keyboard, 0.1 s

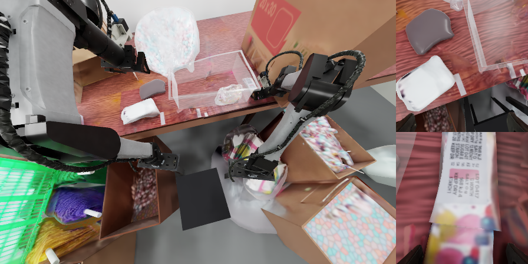R 357 571 529, -18 79 59, 95 -1 31, 84. L -249 268 383, 6 88 47, 99 -1 -11, 93. Camera 585, -5 91 42, 100 5 0

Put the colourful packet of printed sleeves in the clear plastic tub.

R> x5
